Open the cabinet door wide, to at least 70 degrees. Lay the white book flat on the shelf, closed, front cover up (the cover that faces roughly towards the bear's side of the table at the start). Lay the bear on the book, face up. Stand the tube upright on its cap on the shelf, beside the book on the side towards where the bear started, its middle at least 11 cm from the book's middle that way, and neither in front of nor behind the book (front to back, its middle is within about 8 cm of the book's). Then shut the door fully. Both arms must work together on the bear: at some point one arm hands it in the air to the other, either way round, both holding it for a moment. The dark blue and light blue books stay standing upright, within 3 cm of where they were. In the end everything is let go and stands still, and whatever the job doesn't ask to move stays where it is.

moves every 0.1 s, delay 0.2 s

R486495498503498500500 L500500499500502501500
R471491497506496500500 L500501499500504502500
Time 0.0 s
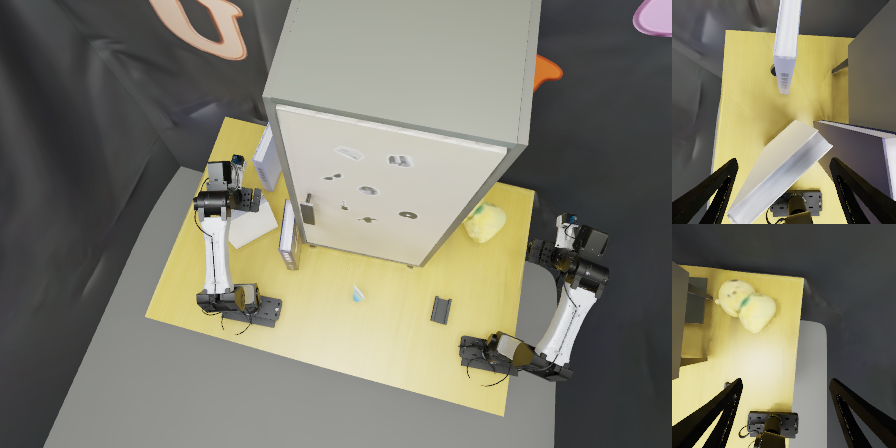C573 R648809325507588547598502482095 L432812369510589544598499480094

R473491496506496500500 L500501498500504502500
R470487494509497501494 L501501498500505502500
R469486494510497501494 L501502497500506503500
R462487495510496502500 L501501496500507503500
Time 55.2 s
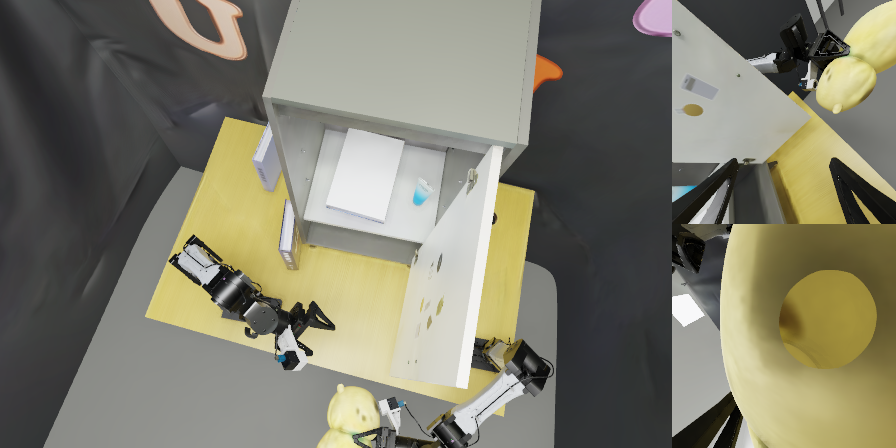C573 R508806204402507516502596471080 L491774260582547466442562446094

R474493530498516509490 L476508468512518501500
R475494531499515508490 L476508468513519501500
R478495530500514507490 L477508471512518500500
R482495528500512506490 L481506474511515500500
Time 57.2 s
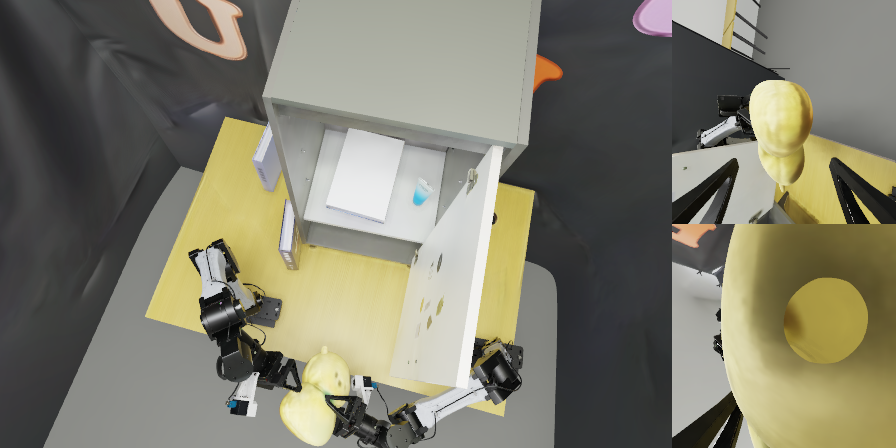C573 R489798226412487546470590468080 L471781235555562445427568504094

R498507502502502497490 L500500497
R499504502
hold
hold
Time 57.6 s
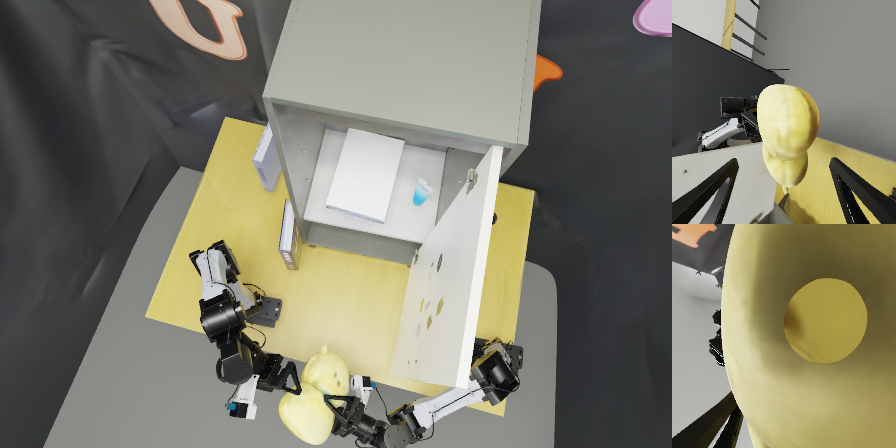C573 R489800226413489547472591470080 L471781233555563444427568505094

hold
hold
hold
hold
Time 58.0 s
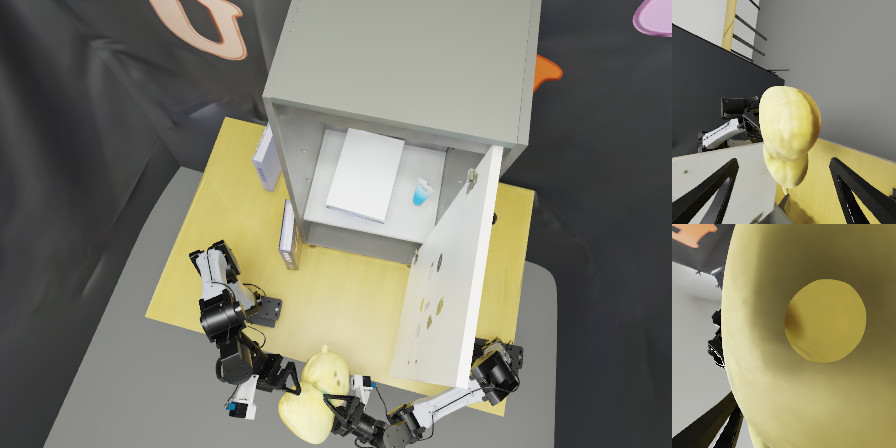C573 R489801227413489548472592471080 L471780233555562444427568505094

hold
L504505497500501502500
L507510494500503503500
L512517488501506506500
L516521484501508507500
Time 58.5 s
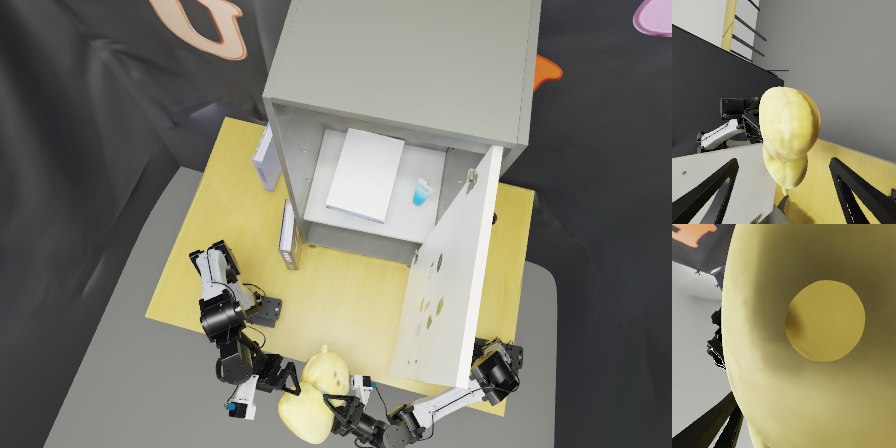C573 R489801227413489548473592471079 L470781233554563443426567505094

L512517484501508505500
L509515483501509505500
L507512484501509505500
L509511487502507505500
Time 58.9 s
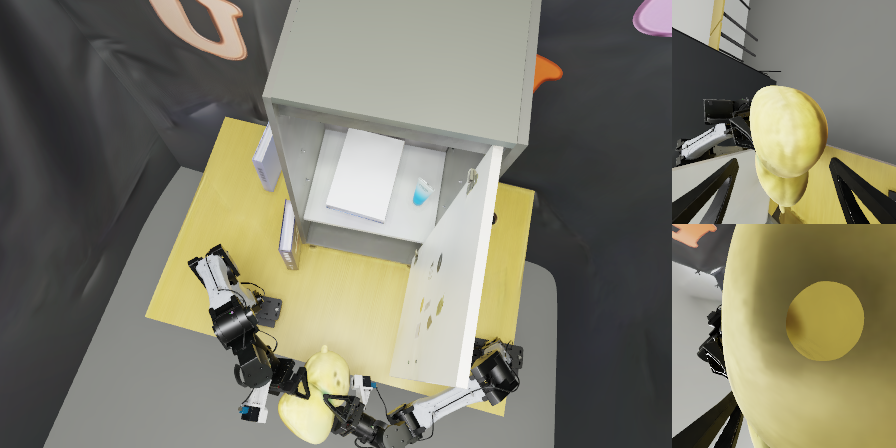C573 R489801227413489548473592471079 L475786230547567443421561508094

L508509488502506504500
L505505491501505502500
L504504494500504501500
L504504495500503501500
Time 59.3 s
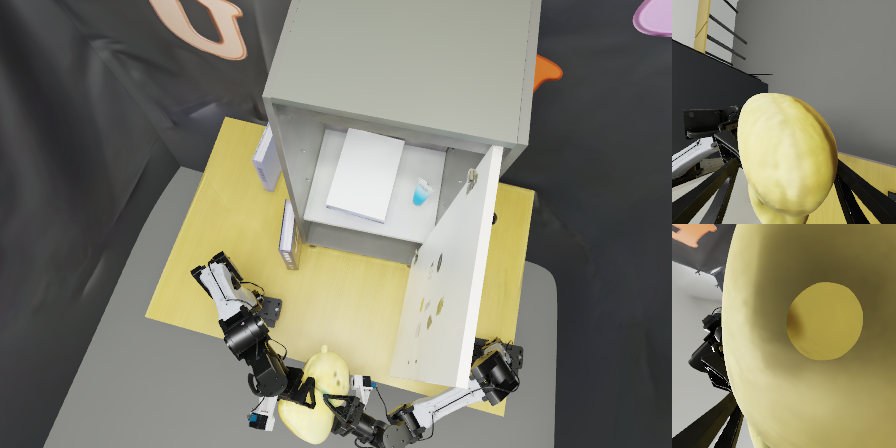C573 R489801227413489548473592471079 L477790226539572442418556514094

L505505495
L506506494
L506505495
L505505496
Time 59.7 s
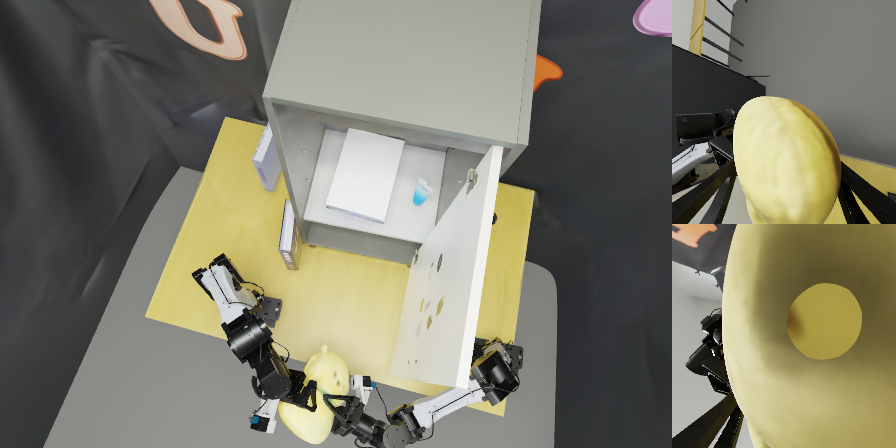C573 R489801227413489548473592471079 L478791224537572441418555516094

L505506498
L505506498
L504506498
L504506499
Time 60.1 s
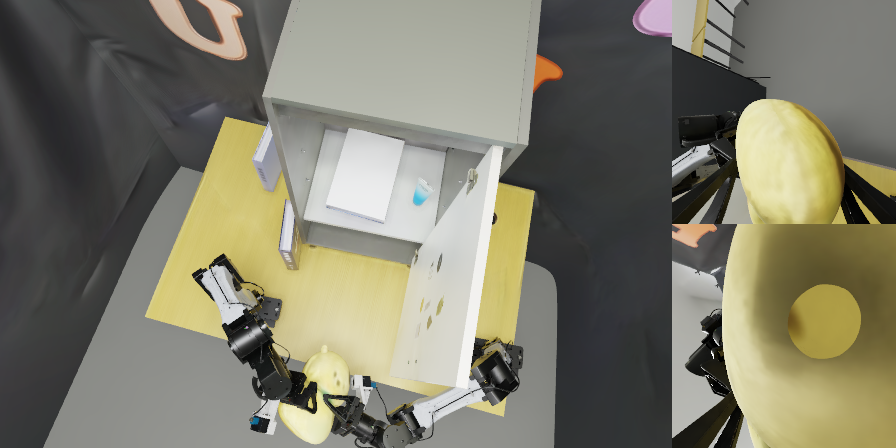C573 R489801227413489548473592471079 L478791224537572441418555515094

L504505499
L503503499
L502502500501501500460
L501502500501500500460
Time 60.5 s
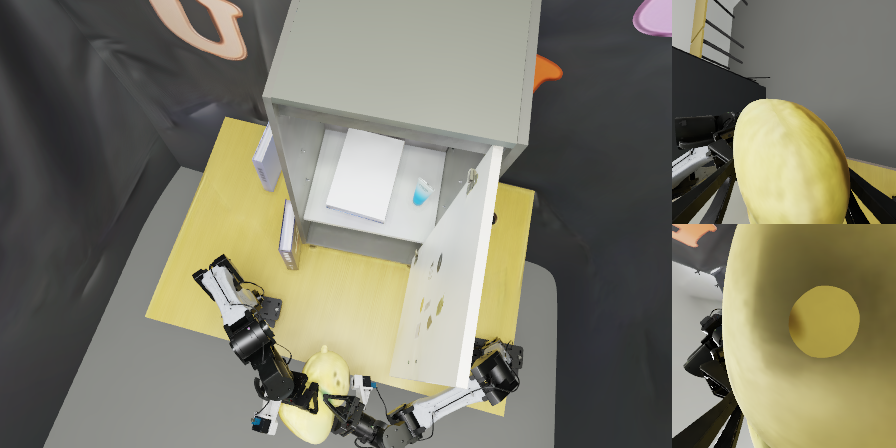C573 R489801227413489548473592471079 L478792224536572441418555516094

L501501500501500500460
L501501500501500500460
L501501500501500500460
hold
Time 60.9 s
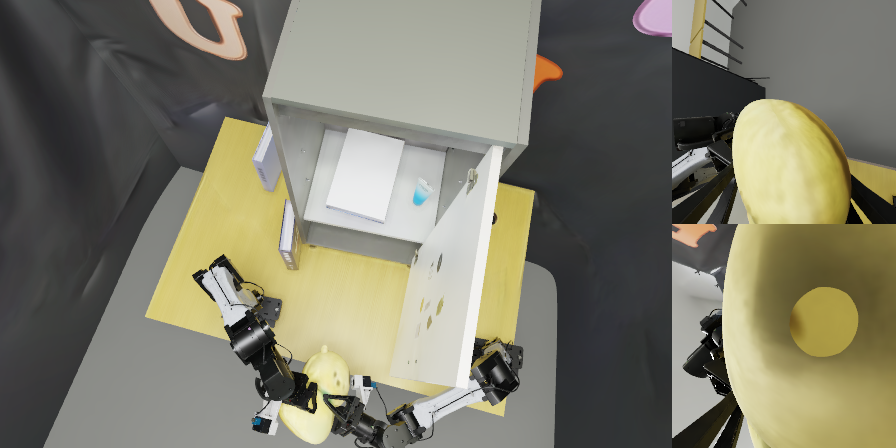C573 R489801227413489548473592471079 L479792223536572441418555517085

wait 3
R500499500500500501516
R500499500500500501516
R500499500500500501515
L500498503
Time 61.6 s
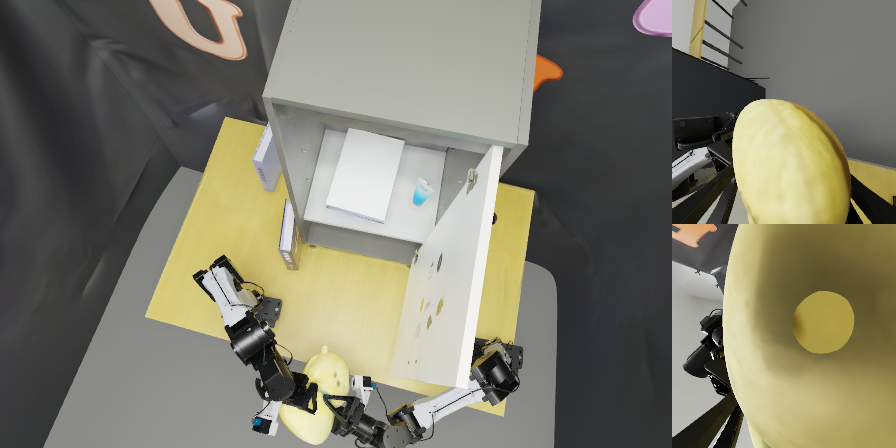C573 R489801226413489548473592471087 L479792223535572441418554517085

L500497503
L500497503
R513501493 L499497503
R526503486 L499497502
R525504488 L499497502
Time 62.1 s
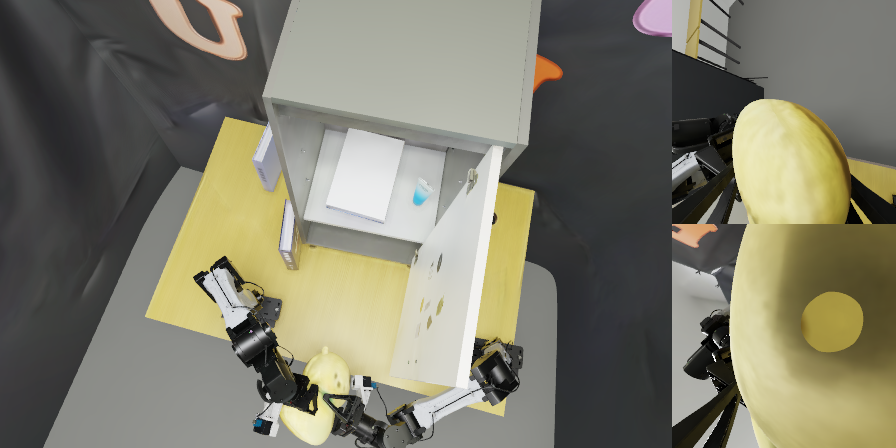C573 R489801227413489548473592471094 L479793223535573441418554518085

R533504482 L498497502
R537505480501500498500 L497498501
R541508479502500497500 L496499502
R541510481505500494500 L499496509500498499490
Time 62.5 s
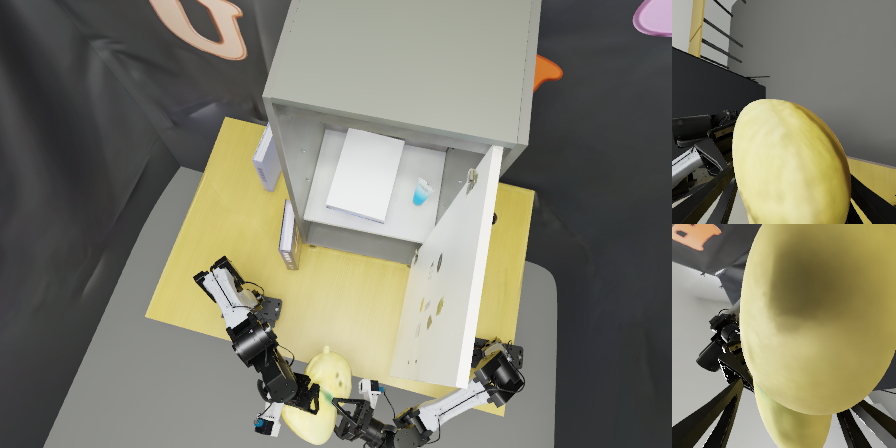C573 R495800223413487548470591470094 L480793223536573442418555517085

R537516486508502490500 L504493515500496497490
R535521490513502485489 L510489527501493495490
R535521492516501483489 L514487537502491493490
R535521493518500482494 L516487541503490492490
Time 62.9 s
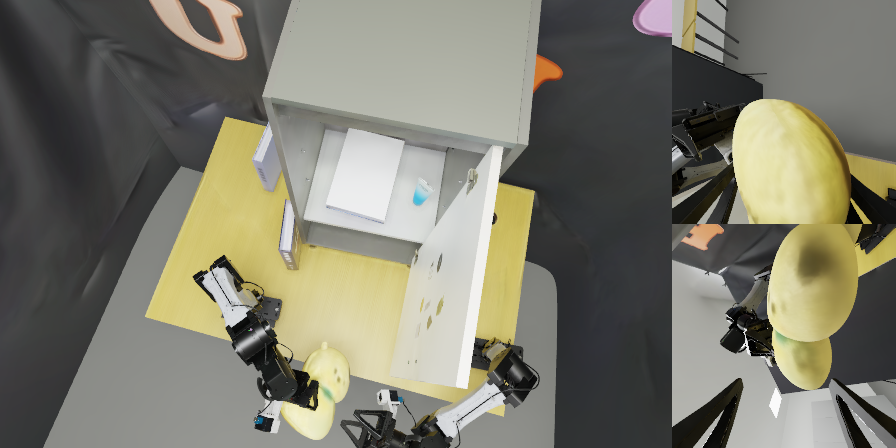C573 R508797217412485545469590468092 L479794226536575444417553517085

R534521497520499482492 L516486542504490491490
R533522498522498481492 L516486542504490491490
R532524500524498481500 L516487541505490491490
R532523503525497482493 L517485541505490490490
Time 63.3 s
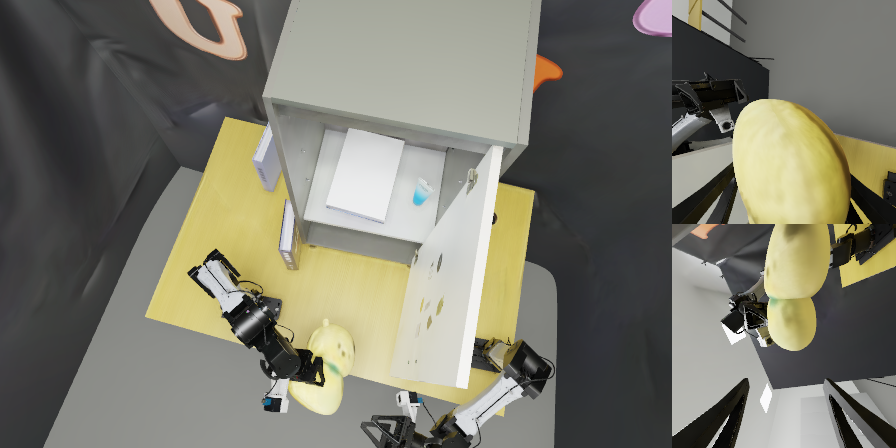C573 R519795215410488542476594475079 L484791240546575452418557509085

R532524505526497482493 L516483541505490490490
R530524507526496482500 L517482541505490490490
R529523508526496483492 L517482542506489489490
R528524509528495483492 L516483542506489489490
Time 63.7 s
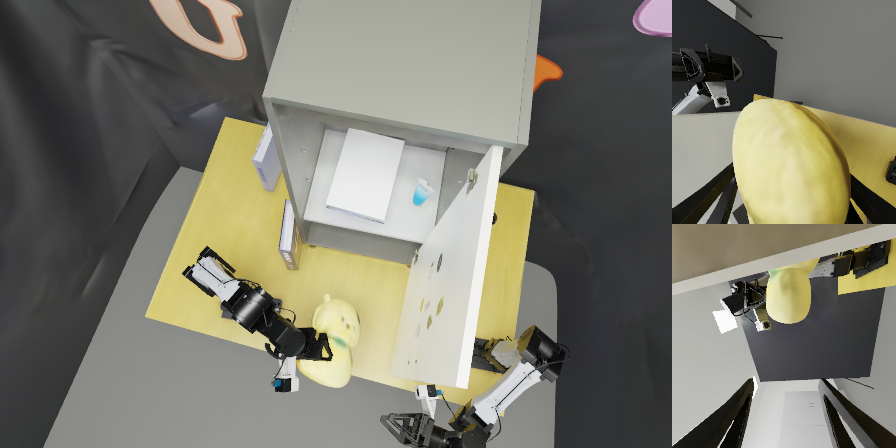C573 R530793218408490537484598487071 L489789253556574463421561503085

R527526509529494483500 L516483541507489490490
R525527509530493483495 L516482541507489490490
R523527509531493484495 L517481541507489489490
R520528510532492484492 L517481541508489489490
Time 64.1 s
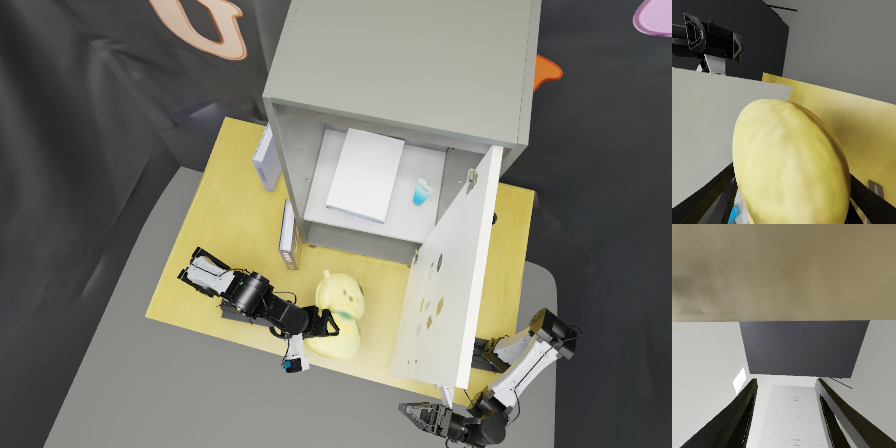C573 R540791224406491532490600500063 L494786267565572476425566496085

R518529510534492484494 L517480541508489489490
R515529511535492485492 L518477541508489488490
R512530512535493486495 L518476541508489488490
R508531512536493486492 L519475541508489488490
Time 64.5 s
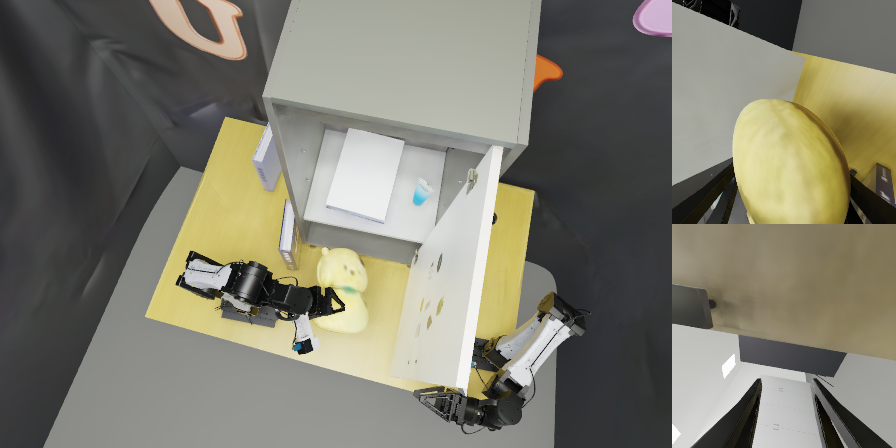C573 R550788231403490522494598519052 L499784283571570493430571491085

R506532511536494486495 L520474541508489487490
R504532510536494486492 L522475541508489488490
R502534509535493486495 L524476541509489488490
R500535508535493487492 L525477542509489489490
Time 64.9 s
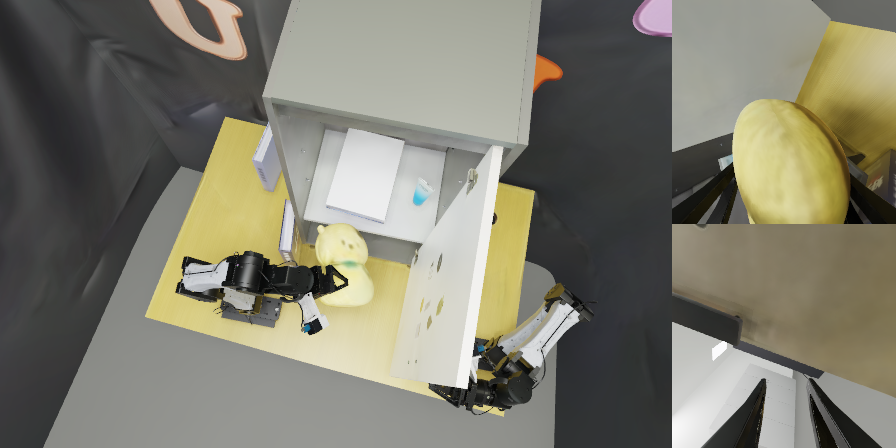C573 R555786240402487516495592540043 L502780297575565508436576486085

R499536507535493487495 L525478542509489489490
R498536504534493486492 L525478544509489490490
R498537502533493486495 L524479544509489490490
R498536502532493486492 L524480545508489490490
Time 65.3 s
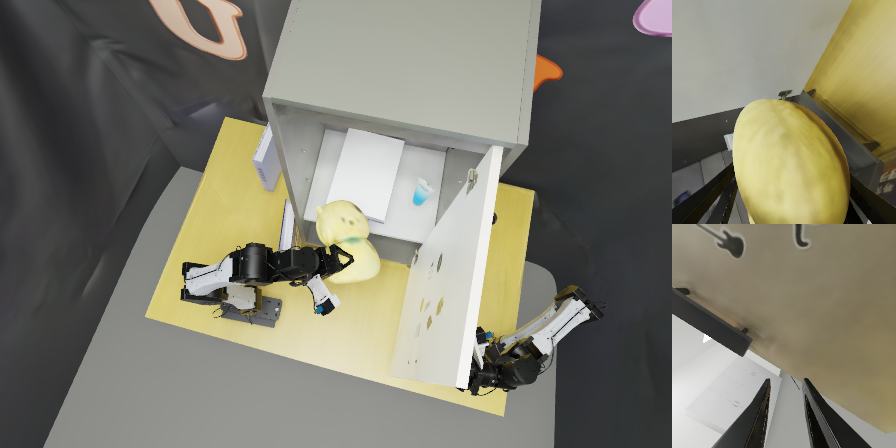C573 R558785247402484512494582557035 L505778309576562521440579484085

R499536502532493486495 L524480545508489490490
R498536501531493486492 L524482545508489490490
R498536500530493486494 L525483546508490490490
R497535500528493486492 L524483547508490490490
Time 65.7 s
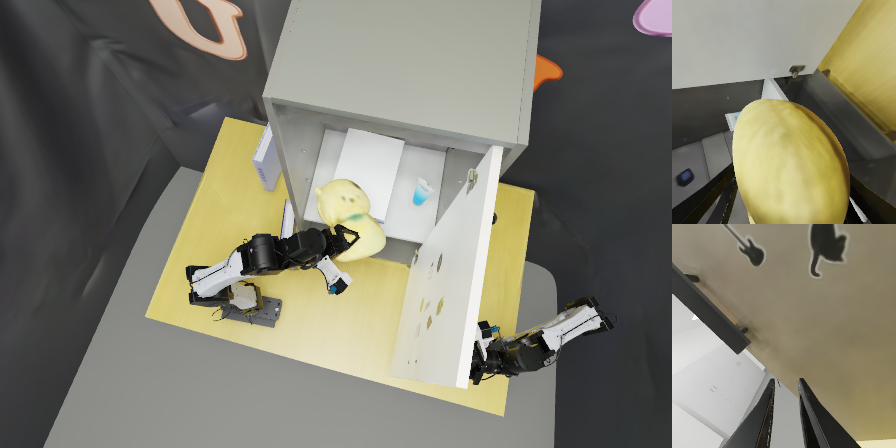C573 R560785252402483508495565576026 L509777323574558534445581480085

R497533501527493487495 L524486548508489491490
R496532501526494487492 L526488547508489491490
R496529501525494487494 L527490547508489491490
R494527500524493488494 L528490548507487490490
